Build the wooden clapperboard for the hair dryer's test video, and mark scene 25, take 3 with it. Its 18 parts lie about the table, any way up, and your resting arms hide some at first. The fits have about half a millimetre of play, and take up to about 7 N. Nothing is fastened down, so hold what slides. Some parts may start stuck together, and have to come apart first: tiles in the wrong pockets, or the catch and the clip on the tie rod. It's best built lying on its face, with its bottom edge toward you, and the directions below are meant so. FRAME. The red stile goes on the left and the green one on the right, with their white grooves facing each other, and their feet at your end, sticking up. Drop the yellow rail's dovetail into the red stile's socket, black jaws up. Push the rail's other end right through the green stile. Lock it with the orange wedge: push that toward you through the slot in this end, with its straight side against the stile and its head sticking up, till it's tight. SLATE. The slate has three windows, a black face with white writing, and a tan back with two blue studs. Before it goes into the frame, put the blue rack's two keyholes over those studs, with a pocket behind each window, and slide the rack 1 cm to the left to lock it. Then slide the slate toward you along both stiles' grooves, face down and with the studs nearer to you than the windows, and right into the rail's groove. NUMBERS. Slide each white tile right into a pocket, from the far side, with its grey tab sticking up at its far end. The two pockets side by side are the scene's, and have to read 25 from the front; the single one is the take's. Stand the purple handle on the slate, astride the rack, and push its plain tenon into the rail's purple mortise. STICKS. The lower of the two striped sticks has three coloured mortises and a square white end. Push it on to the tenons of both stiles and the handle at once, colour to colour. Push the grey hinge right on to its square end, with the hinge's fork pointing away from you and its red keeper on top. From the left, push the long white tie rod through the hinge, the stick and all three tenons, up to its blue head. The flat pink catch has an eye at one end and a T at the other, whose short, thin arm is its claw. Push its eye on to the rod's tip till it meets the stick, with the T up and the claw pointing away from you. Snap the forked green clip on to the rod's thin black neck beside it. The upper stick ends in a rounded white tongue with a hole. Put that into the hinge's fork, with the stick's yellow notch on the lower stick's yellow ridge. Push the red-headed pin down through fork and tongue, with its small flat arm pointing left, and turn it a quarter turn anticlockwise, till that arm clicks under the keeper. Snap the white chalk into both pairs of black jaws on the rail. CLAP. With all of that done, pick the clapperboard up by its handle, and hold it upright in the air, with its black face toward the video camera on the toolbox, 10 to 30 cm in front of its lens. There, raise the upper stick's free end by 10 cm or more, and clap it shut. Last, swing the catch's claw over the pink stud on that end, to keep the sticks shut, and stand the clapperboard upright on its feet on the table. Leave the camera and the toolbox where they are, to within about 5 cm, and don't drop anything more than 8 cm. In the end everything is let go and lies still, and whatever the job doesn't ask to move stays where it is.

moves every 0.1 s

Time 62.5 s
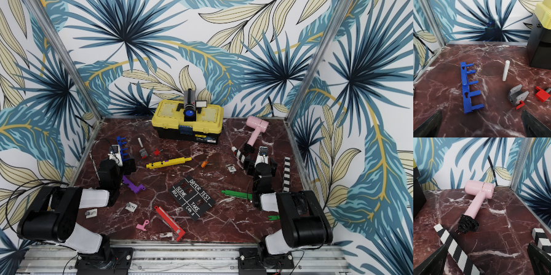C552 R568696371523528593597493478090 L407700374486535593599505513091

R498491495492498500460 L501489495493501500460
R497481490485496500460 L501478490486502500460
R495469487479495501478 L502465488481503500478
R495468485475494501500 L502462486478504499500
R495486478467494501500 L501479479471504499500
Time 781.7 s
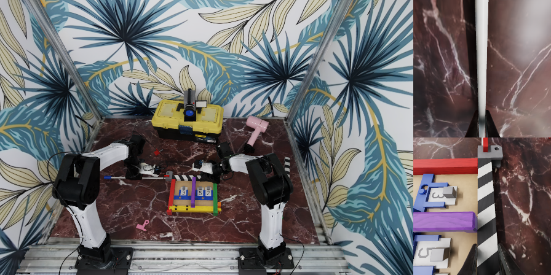C552 R498721357429570501502500600022 L425724357497600500498500400007

L493503497499500504495
L494503497499500504495
L494503497499500504495
L494503497499500504495
L494503497499500504495
L494503497499500504495
L494503497499500504495
L494503497499500504495
L494503497499500504495
L494503497499500504495
L494503497499500504495
L494503497499500504495
L494503497499500504495
L494503497499500504495
L494503497499500504495
L495503497499500503495
L495503497499500503495
L495503497499500503495
L495503497499500503495
L495503497499500503495
L495503497499500503495
L495503497499500503495
L495503497499500503495
L495503497499500503495
L495503497499500503495
L495503497499500503495
L495503496499499503495
L495503496499499503495
L495503496499499503495
L495503496499499503495
L495503496499499503495
L495503496499499503495
L495503496499499503495
L495503496499499503495
L495503496
L495503496
L495503496
L496503496
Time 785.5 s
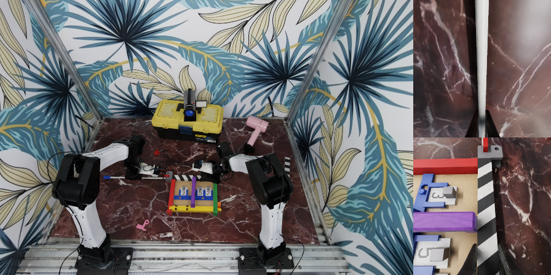C552 R498721357429570501502500600022 L424725357494600500499500400006

L496503496
L502499498
L503499498
L503499498
L503499498
L503499498
L503499499
L503499499
L503499499
L503499498
L503499498
L505499498
L508499498
L510499498
L512499498
L513498498
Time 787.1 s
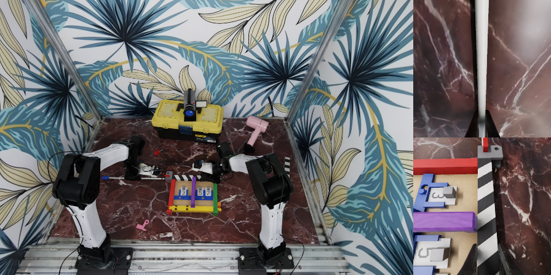C552 R498721357429570501502500600022 L423725357492600500500500400007

L515498499
L514498499
L511498499
L509498499
L509498499
L509498499
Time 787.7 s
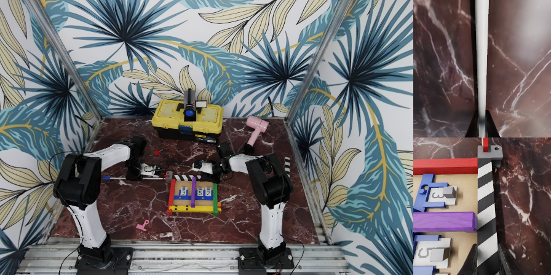C552 R498721357429570501502500600022 L424725357492600500501500400007

L509498499
L509499500
L508499500
L507500500
L507500500499502497495
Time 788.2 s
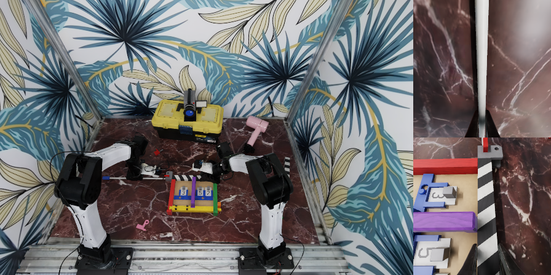C552 R498721357429570501502500600022 L424725357490599499501500400007

L507500500500502497495
L507500500500502497495
L507500500500502497495
L507500500500502497495
L506500500500502497495
L506501500500501497495
L507500500500501497495
L507500500500501497495
L504499501500502497495
L502498501500502497495
L500497501500502497495
L498496502500502497495
L498496502500502497495
L498496502500502497495
